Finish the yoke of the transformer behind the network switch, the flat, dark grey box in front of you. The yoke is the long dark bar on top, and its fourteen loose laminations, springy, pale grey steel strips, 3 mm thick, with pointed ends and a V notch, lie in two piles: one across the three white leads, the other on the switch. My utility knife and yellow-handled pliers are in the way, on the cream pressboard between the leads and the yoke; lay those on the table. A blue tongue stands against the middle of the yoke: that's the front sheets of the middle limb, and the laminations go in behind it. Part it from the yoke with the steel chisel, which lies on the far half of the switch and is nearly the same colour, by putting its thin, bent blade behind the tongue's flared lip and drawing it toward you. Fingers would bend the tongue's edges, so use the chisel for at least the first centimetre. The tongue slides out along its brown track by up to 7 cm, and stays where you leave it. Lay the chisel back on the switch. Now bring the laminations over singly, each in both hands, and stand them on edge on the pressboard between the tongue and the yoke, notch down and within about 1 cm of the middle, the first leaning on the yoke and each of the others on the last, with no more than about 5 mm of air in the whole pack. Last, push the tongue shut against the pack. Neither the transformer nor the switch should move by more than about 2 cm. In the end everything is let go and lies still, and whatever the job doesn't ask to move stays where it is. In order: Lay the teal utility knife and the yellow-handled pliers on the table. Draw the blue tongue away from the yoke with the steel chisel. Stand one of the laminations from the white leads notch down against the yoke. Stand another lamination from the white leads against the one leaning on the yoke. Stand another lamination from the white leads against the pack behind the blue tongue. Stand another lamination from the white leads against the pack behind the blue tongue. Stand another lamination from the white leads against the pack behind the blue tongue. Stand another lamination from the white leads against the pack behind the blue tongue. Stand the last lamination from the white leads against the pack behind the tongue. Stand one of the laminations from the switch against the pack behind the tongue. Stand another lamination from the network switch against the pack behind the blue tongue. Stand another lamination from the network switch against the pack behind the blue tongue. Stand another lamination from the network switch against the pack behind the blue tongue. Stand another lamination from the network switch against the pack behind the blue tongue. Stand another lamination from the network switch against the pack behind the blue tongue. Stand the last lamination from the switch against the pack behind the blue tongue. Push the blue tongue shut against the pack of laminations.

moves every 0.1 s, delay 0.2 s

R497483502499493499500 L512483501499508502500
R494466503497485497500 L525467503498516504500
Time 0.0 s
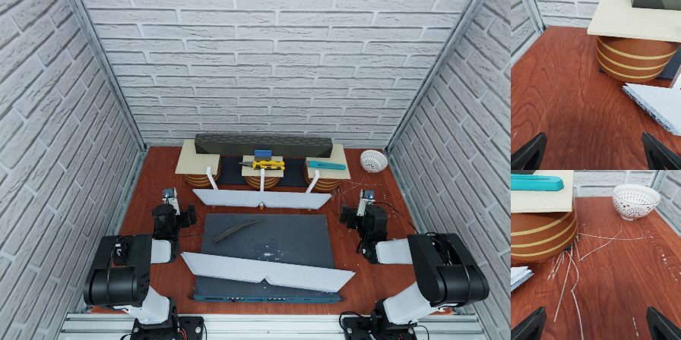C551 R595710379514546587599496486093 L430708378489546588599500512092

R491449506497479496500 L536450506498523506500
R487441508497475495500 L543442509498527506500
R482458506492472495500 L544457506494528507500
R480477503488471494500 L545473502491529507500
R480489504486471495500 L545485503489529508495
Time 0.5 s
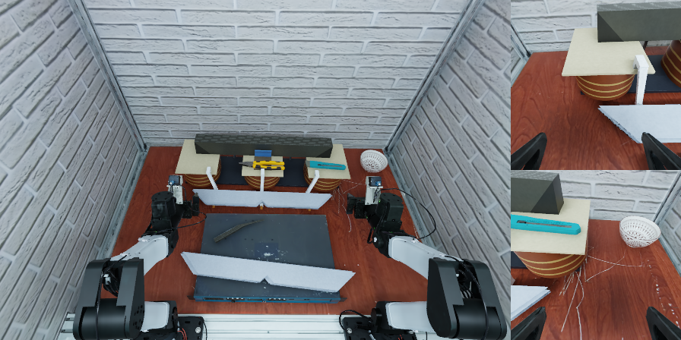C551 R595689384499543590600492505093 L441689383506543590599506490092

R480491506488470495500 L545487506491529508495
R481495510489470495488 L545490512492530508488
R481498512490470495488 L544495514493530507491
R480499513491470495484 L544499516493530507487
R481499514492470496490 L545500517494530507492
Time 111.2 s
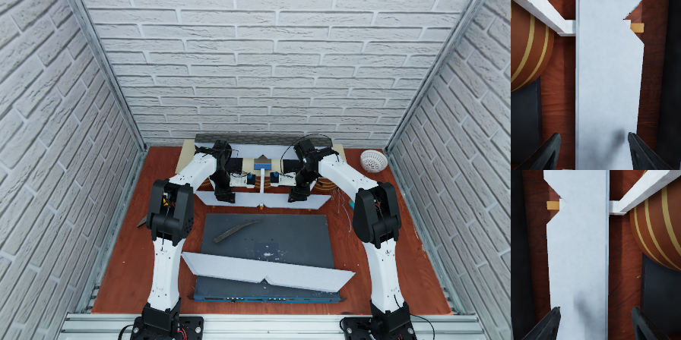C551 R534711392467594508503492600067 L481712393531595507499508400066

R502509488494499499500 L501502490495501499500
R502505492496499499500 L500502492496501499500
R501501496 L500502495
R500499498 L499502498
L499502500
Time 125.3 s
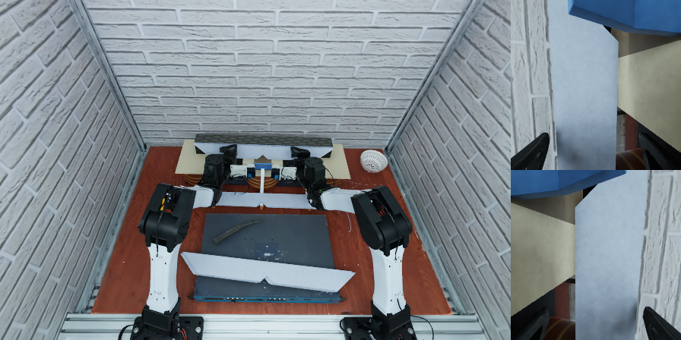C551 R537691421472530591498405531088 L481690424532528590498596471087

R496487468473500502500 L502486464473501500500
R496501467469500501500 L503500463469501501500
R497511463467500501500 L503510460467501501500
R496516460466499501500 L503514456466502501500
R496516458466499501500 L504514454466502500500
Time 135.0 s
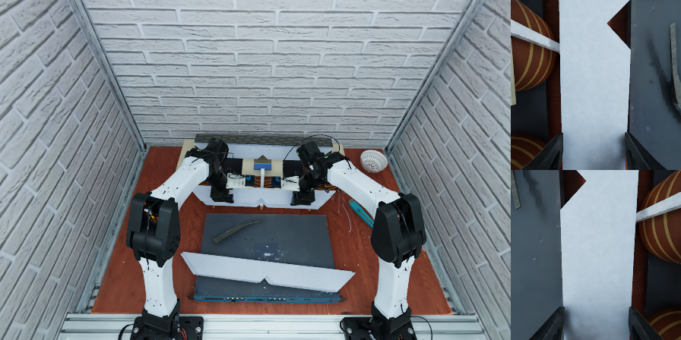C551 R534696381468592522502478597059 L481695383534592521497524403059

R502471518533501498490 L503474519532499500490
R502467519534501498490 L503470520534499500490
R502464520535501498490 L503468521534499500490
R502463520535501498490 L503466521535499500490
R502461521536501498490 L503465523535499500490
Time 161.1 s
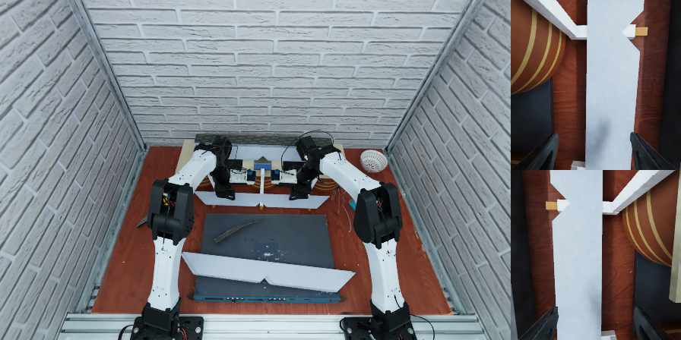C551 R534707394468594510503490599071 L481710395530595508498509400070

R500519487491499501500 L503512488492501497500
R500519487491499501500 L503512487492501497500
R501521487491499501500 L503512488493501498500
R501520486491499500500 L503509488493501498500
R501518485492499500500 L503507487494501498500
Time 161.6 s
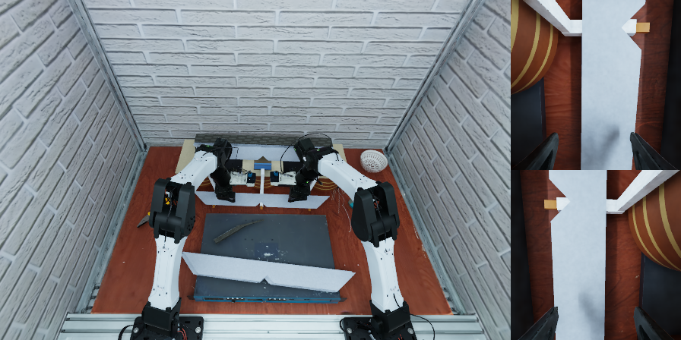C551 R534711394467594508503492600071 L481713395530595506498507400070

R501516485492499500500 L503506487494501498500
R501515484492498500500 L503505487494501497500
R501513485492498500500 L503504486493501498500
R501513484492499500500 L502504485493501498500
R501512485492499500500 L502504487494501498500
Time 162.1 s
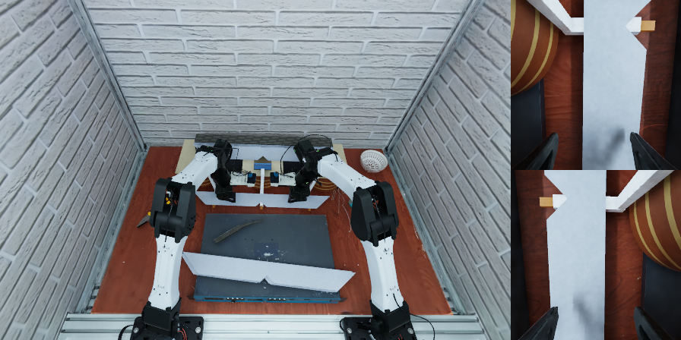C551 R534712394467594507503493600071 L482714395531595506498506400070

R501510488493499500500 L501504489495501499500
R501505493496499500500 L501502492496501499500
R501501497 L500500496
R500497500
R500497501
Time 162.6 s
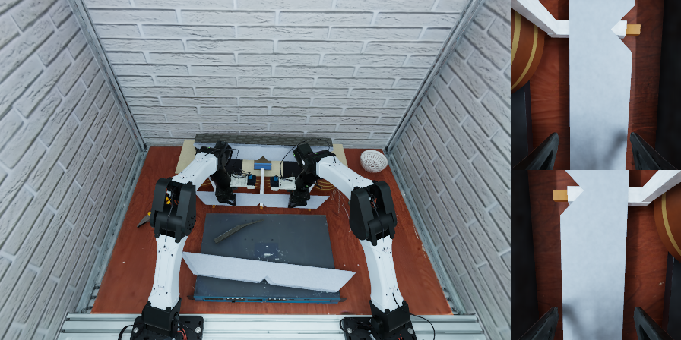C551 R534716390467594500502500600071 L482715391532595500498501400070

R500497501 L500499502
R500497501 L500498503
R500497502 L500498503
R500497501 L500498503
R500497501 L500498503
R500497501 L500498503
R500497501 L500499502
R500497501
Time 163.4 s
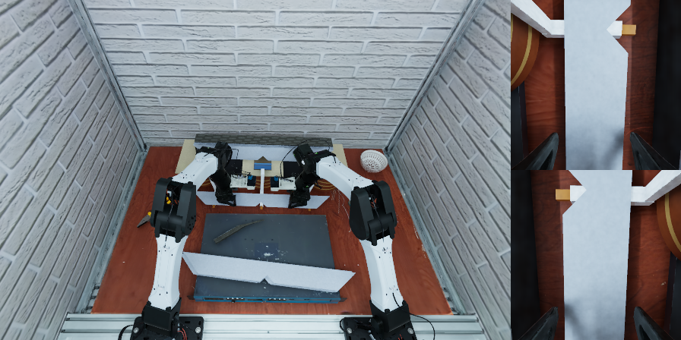C551 R534716390467594500502500600071 L482715391533595500498501400070

R500498501
R500498501
R500500501500500500500 L499503500
R500503500 L499505500499500501500
R501506500499500499500 L499508499
R501509499 L499511499498500501500
R501509499498500499500 L499508499
R500509499 L499506499
R500508500 L499503500
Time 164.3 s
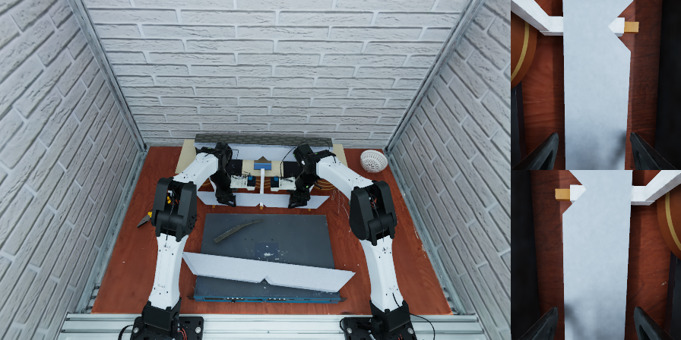C551 R534716390467594500502501600071 L482717391532595498498499400070

R500508500
R501508500
R500508500
R500507500
R500506500
R500502500 L499501498
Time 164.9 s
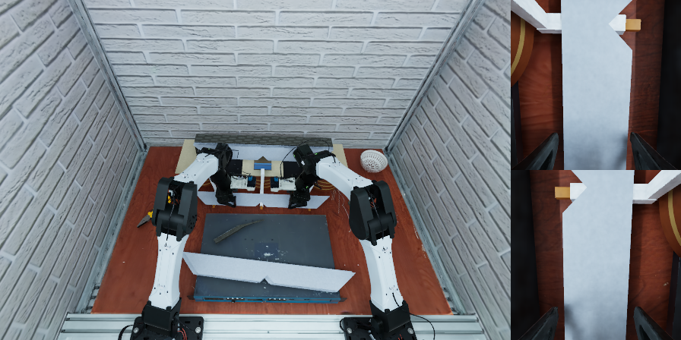C551 R534718390468595499502502600071 L482717392532595499498499400070

L499501498
R500498501 L499501498
hold
hold
hold
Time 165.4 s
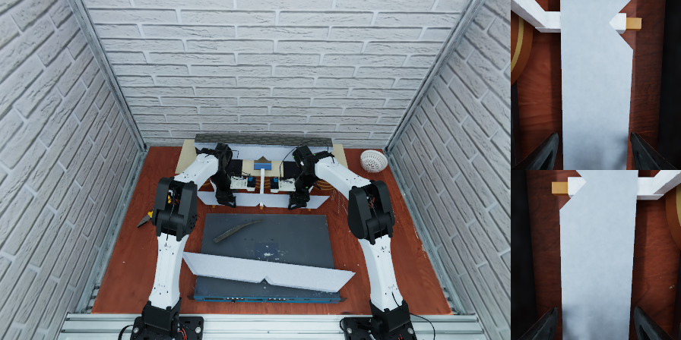C551 R534718390468595498502502600071 L482718391532595498498499400070

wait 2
R500499500500500500472 L500499500500499500472
R500499500500500500472 L500499500500499500472
R500499500500500500484 L500499500500500500484
R500499500500500500484 L500499500500500500484
R500499500500500500484 L500499500500500500484
R500488500 L500487500
R500476500 L500475500
R500466500 L500463500
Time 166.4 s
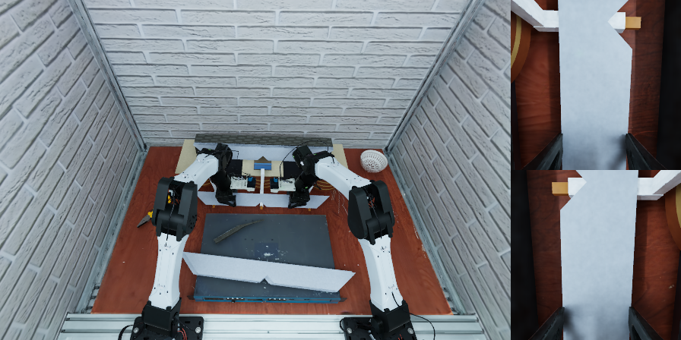C551 R534718390468595498502502600059 L482718391532595498498499400059

R501461499 L500455500
R500472498 L500465498
R500484496 L500478496
R500494495 L499488494
R501497496 L499490495
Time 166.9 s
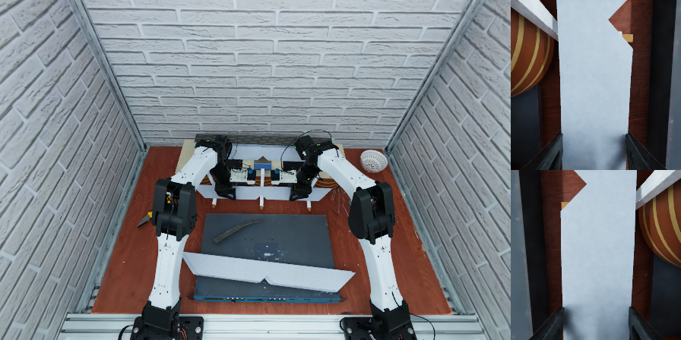C551 R534707391468595499502501600059 L482708393532595499497500400059

R500497497 L499490496
R500497498 L499490497
R500497498 L499490498
R501497499 L499490499
R501497500 L499492499
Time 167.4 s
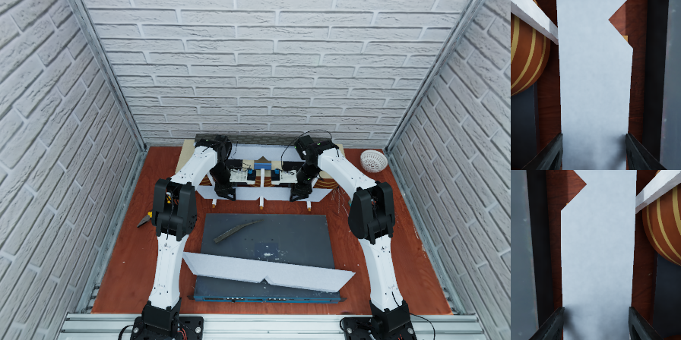C551 R534707390468595498502503600059 L482708392532595497497498400059

R501497500 L500494499
R501497500 L500497500
R501497500
R501497500
R500497500
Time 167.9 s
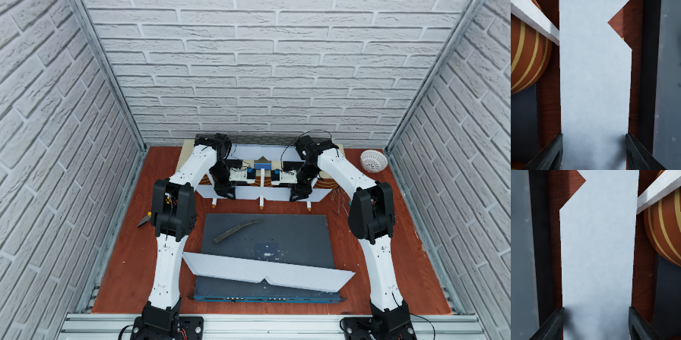C551 R534707390467595497501503600059 L482706391532595497498498400059

R501498500
R501498501
hold
hold
hold
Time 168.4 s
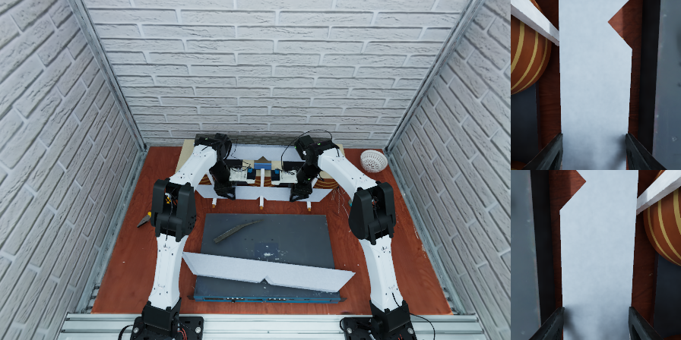C551 R534706390467594498502503600059 L482706391532595497498498400059

R501488494509501499490 L500488495509500500490
R501477487516501499490 L501477488516500500490
R501468486522502499490 L501469487523500500490
R501464498528502499490 L500465498528500500490
R500473509530502498490 L500474509530500500490
R500484512528502498490 L500485512528500500490
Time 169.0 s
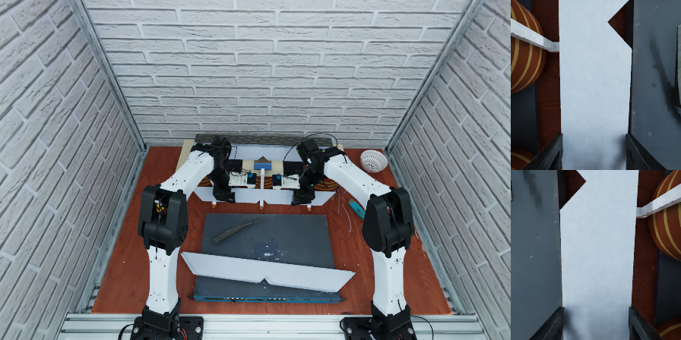C551 R534696382467593517502483599059 L482695383533593516497518402059

R500489516527502497490 L500492514527500500490
R501488517528502497490 L500490516528499500490
R501483519529502497490 L500486518529499500490
R502480519531502498490 L501482520531499500490
R501477520531502498490 L501479521531499500490
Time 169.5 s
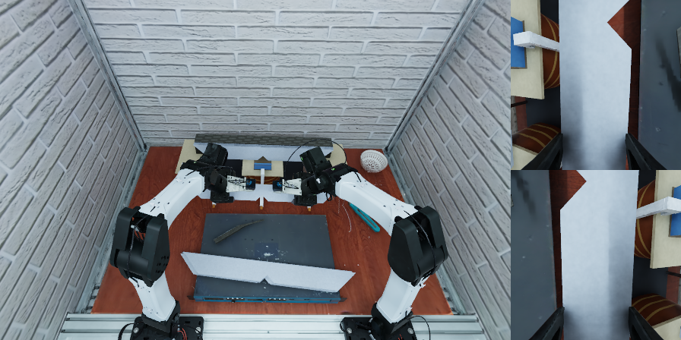C551 R534691381468584543502455589059 L482690383534584543497546411059

R501477520532502498490 L501479521532499500490
R501475522532502497490 L500477522532499500490
R502474522532502497490 L499476522532499500490
R502471524532502497490 L499474524532499500490
R502469524533502497490 L500472525533498500490
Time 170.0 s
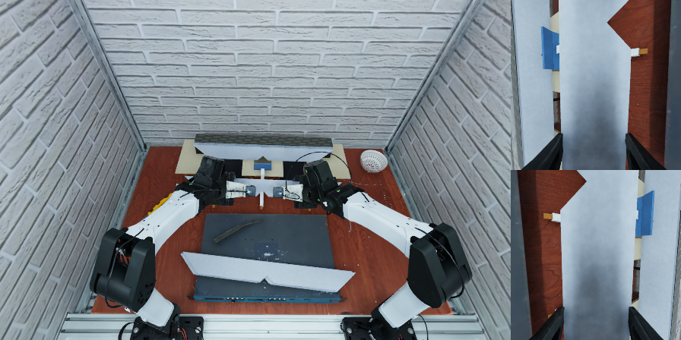C551 R535686383468568566502431572059 L482685384535568565497570428059

R502466528533502497490 L500469528533498500490
R502464530534502497490 L500467530534498500490
R502462539532502498490 L499465539532498500490
R502463546530502498490 L500466546530498500490
R500471544525501498490 L500474545525499500490
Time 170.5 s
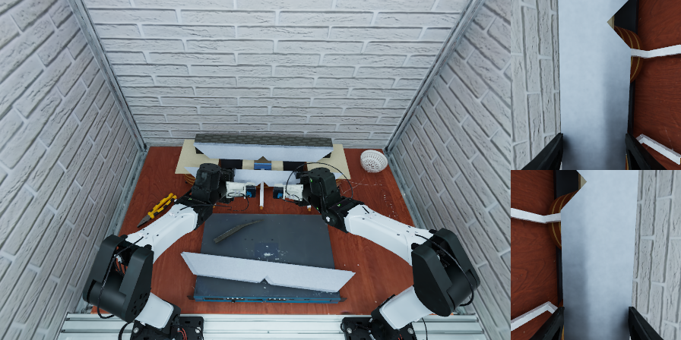C551 R535677391469541586501410543059 L483676392535540585498591458059

R500480549519501499490 L500482549518499500490
R499481552515500499490 L499483552515499500490
R499482556513500499490 L499484556512499500490
R499487542510499499490 L499490541509500500490
R499498539507499499490 L499501538507500500490
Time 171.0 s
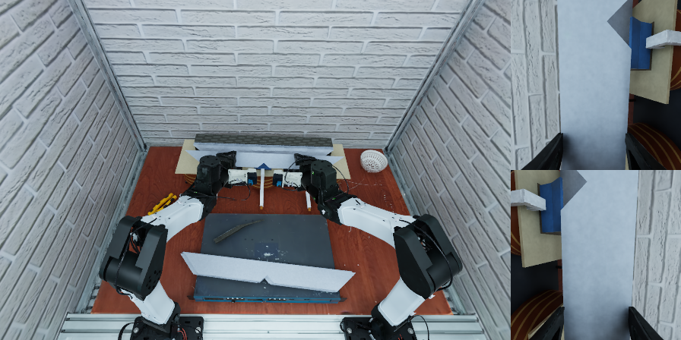C551 R536672406471528592501404529059 L483671408534527590498596472059

R498506540505499499490 L499510540505500499490
R498510545505499499490 L499514545505500500490
R498522536504499500490 L499525536504500500490
R498528525504499500490 L499530524504501500490
R498526518505499500490 L499529517505501500490
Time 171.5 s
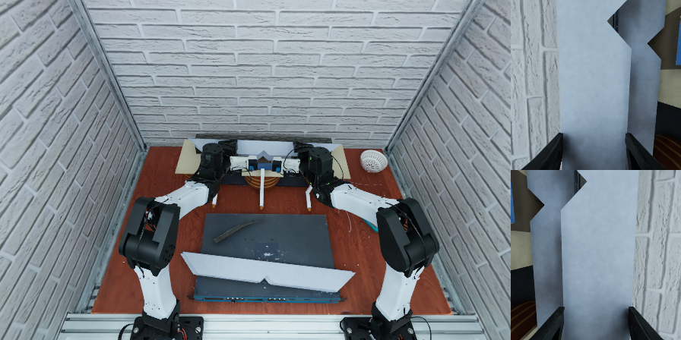C551 R536677419472527592500404528059 L484675421533526591499596473059

R498524515505499500490 L498527515505501500490
R499521513505499500490 L498524512505500500490
R499520511505498500490 L499522510505501500490
R499519510505498500490 L499522509504501500490
R498519508504498500490 L498522508504501500490
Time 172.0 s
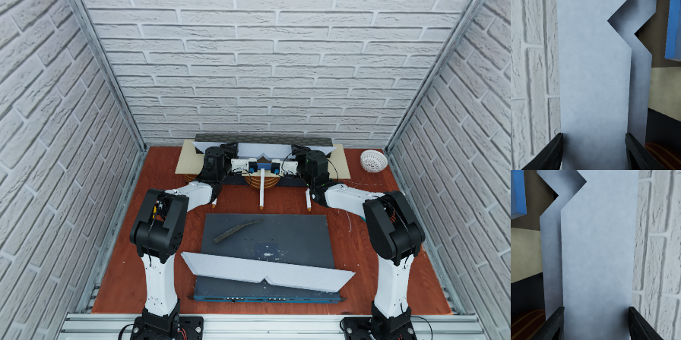C551 R536684423472525593500404527059 L484682424533525591499597474059

R498517507503499500490 L498519506503500500490
R498515507503499500490 L498519506
R498516508503499500490 L498519507
R498518509 L498521508
R498519509 L498522508
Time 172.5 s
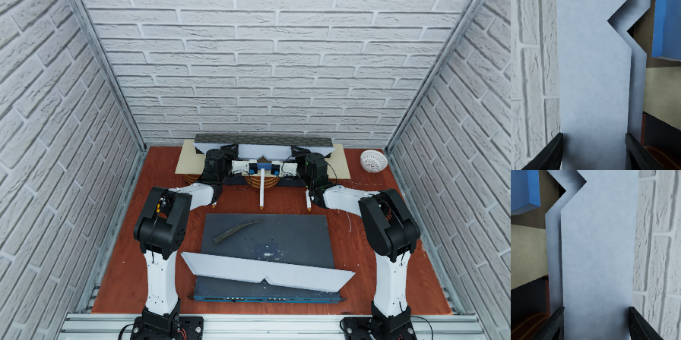C551 R536686423472524593500403526059 L484685425533524591499597475059

R498515508 L498518507
R498511507503498500490 L498514506
R498508506503498500490 L498511505
R498508506503498500490 L498511505
R498508506503499500490 L498511505
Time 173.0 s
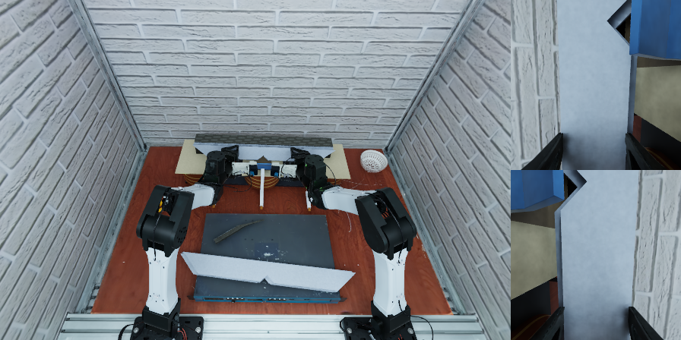C551 R536689424472525593500403526059 L484687426533524591499597475059

R499508506503499500490 L498511505
R499507505 L498510504
R499502504 L498505503
R499496503 L499499501
R500496502
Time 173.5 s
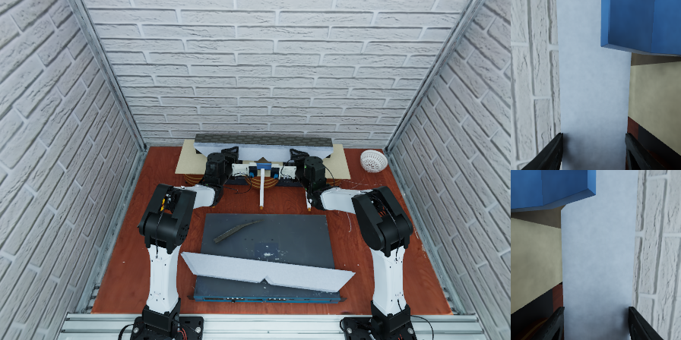C551 R536692425471524593500403525059 L483690427533523592499597476059

R500497501
R500497501
R499498501
R499498501
hold
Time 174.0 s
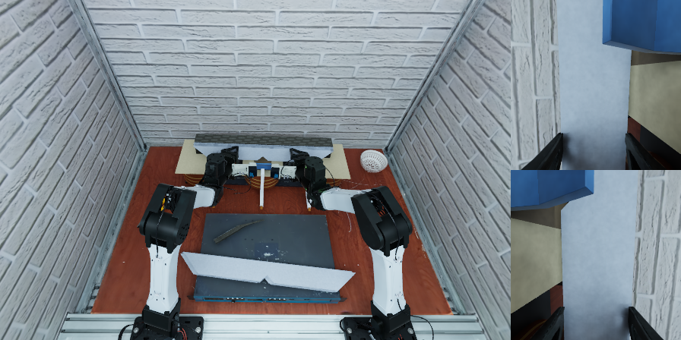C551 R536691425471523593500403524059 L483690427533522592499597477059

hold
hold
R500499500500500500530 L500501500500501500530
R500499500500500500530 L500501500499501500530
R500500500499500501523 L500501500499500500523
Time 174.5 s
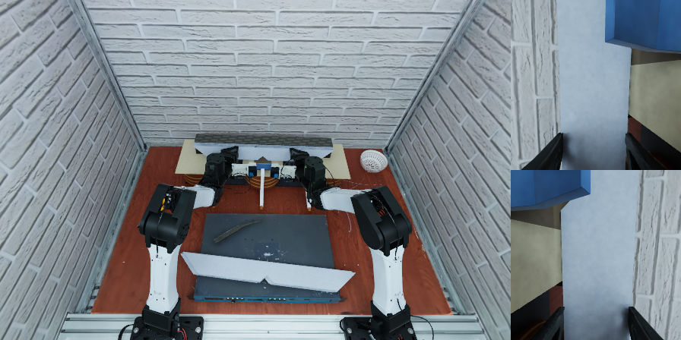C551 R535691426471522593499403523065 L483690427533522592498597478065

R500502499 L503501499
R500502498 L505501499
R500502498 L505501499
R499498485496500501500 L503496485496501499500
R499493472494500501500 L501491472494500499500
R499488464487500501500 L500486465487500499500
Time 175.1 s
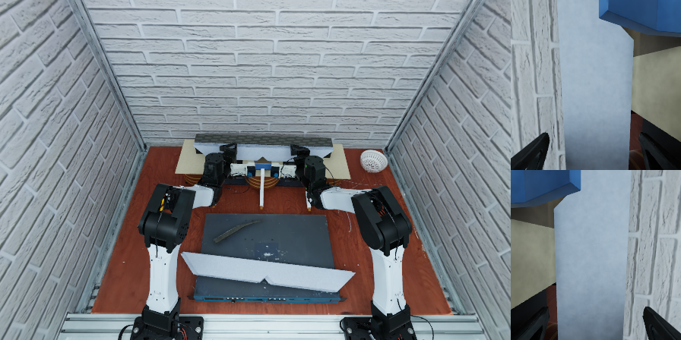C551 R536692425471524593499403525088 L481692426532524591497597475087

R498479463482500502500 L502471466483500498500
R495475463478500503500 L503465469480500498500
R496484461474500502500 L501473467476500498500
R496496455472500501500 L501486459474500499500
R496506447472499501500 L501496451473500500500
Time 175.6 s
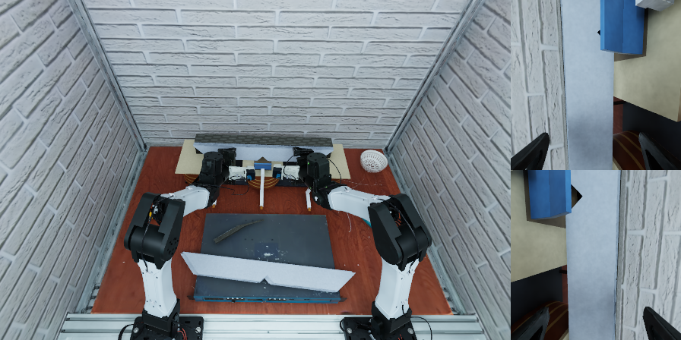C551 R537683414472541586501410544088 L481684415532542585497590456087

R497510450476499500500 L502500453477501500500
R496509449478499501500 L502499452480501499500
R497508447479499501500 L501497451482500499500
R496507443480499502500 L501495447482500498500
R496505454485498502500 L502496457486501498500
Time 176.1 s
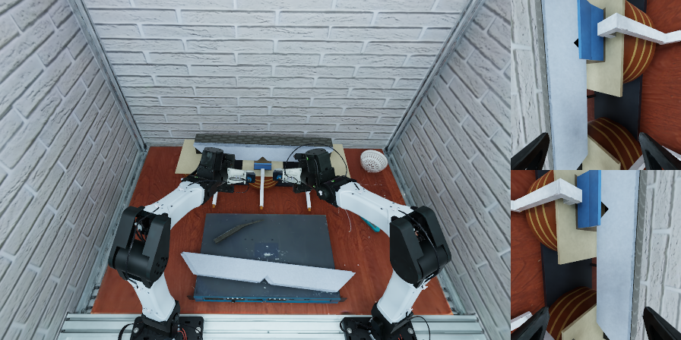C551 R536684400473561574502423564088 L481686401531562572497577436087

R497507453484499501500 L501499456485501498500
R498511450482499501500 L500503452483501499500
R498512442480499501500 L501504444481501499500
R498508452484498501500 L502499455486501498500
R499507451484499501500 L501499454486501498500
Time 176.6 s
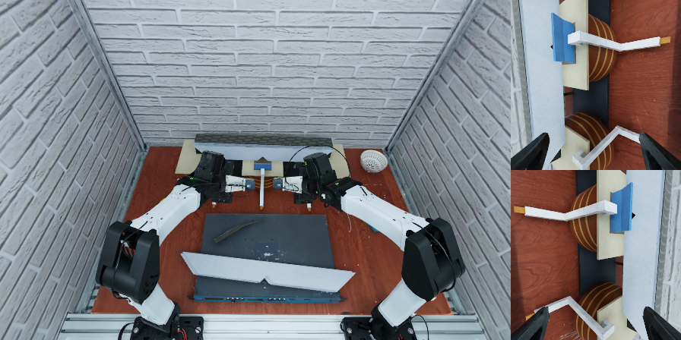C551 R535684385472572563503435576088 L481685386531573561497565424087

R500509449483499501500 L500501451484500498500
R499510441480499501500 L500503443481501499500
R499508451484499501500 L501500454485501498500
R500509450483499501500 L501501453485501498500
R501512447482499500500 L500503451484500498500
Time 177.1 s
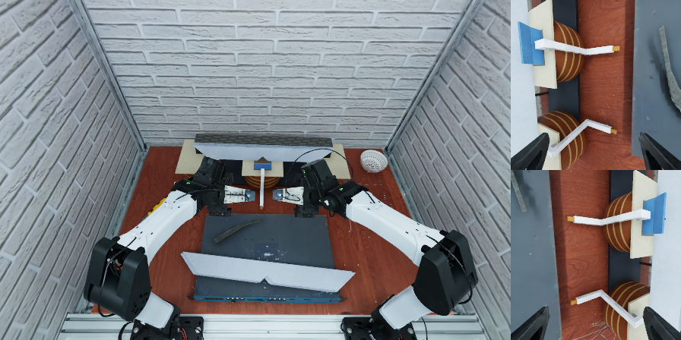C551 R534684370470581550503448586088 L481685371531582548497551414087

R501513440480499500500 L501504443482501499500
R501510450484499500500 L501501454485501498500
R503511450484500501496 L500503454485501498496
R504514448483501501500 L500507452484501498500
R504517441481500502500 L501510445483502499500
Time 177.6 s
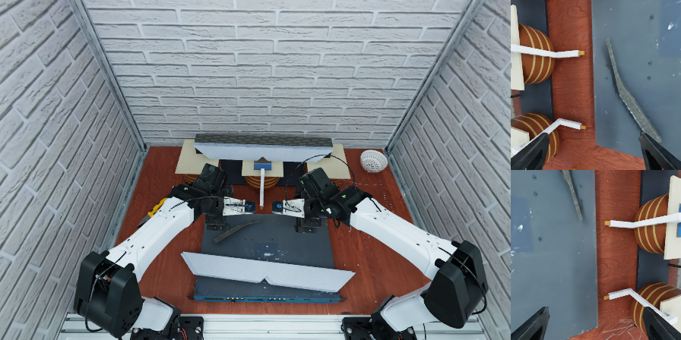C551 R534685357470587539504461592087 L481686358531588536496539408087

R503513452484500502500 L501505456486502498500
R503514453485501502487 L501506458487502498487
R503517452484502502487 L502510458487502498487
R504522444483501502493 L503514451485503498493
R504517455486501502500 L503509460488502498500
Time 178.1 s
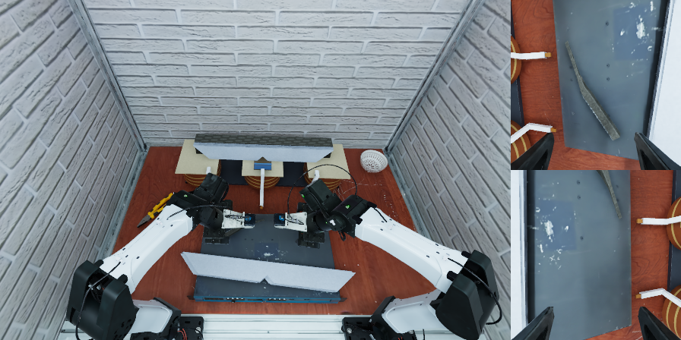C551 R534689342468591526506475597073 L481691345531592522495525403072

R504516456486502503494 L503509463488502497494
R504516458487502503494 L503510464489502497494
R504519455487502503500 L503512462488503497500
R503517459488502503500 L503510464489503497500
R501511471491501503500 L503504474492502497500
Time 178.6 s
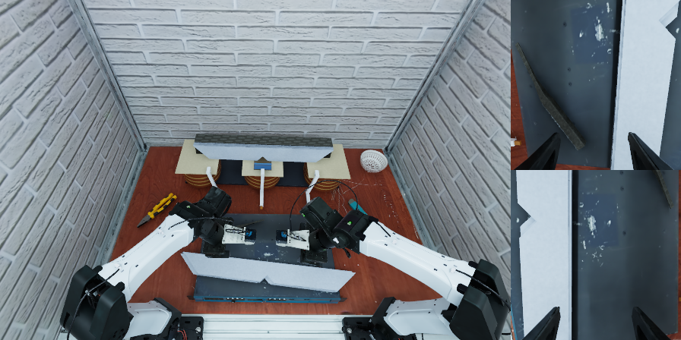C551 R535696328467593514509489599067 L482697333532594509491513401066

R501511478493501502500 L502505479494501497500
R501513482494500502500 L502507483495501497500
R501515482495500502500 L502508484495501497500
R501514484495499502500 L503506486496501497500
R500511485496499502500 L504504488497501497500
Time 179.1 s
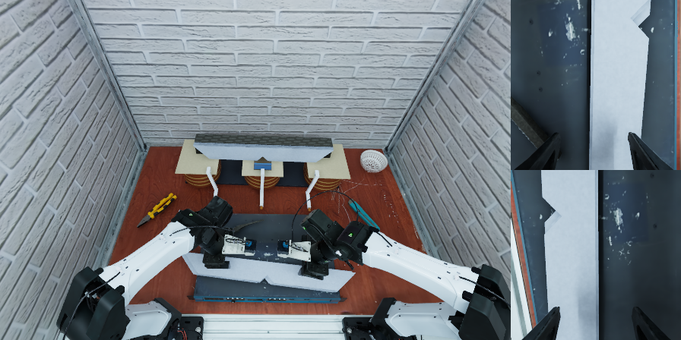C551 R536700322466594509512495599067 L482702327532595503490507401066

R500510486496499502500 L503504489497501497500
R501510485496499501500 L503504489497501497500
R502511485496498501500 L503505489497501497500
R501508486496498501500 L503503489497501497500
R502506487497498501500 L503500490497501497500
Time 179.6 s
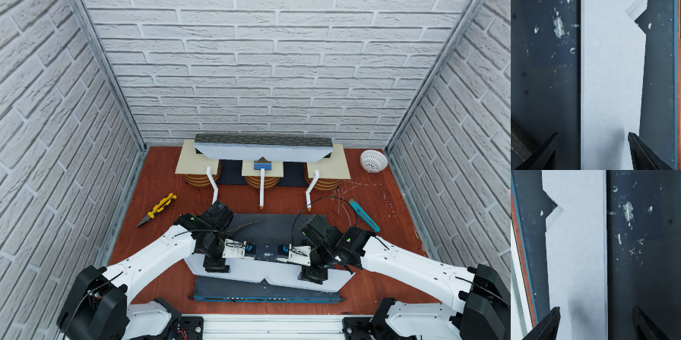C551 R536704320465593508513497599067 L482705326532595502490505401066

R501503488497498501500 L503497492497501498500
R502504488497498500500 L503496492497501498500
R502503489497498500500 L502496492497501498500
R503504489497498500500 L502496492497501498500
R503503490497499500500 L501497492497501498500
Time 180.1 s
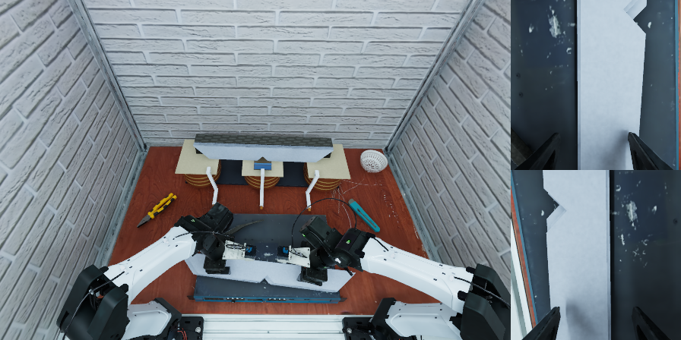C551 R535705320465593507513497599067 L483706325533594501490505401066

R502502493 L501497494
R501501496 L500497496
R502501497 L500498498
R502501499
R502501499
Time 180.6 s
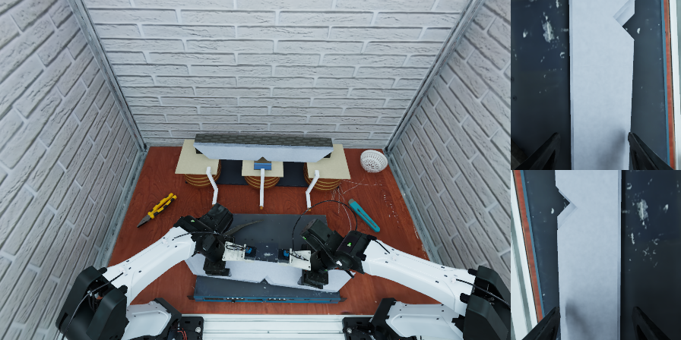C551 R536705318464593505512499599067 L483705323535594498489502401066

hold
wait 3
R499501498501499499500 L500501499502499500500
R499503496503499499500 L500503497503499500500
R499503496503499499500 L500504496503499501500
R500502499503500499500 L497507497502498502500
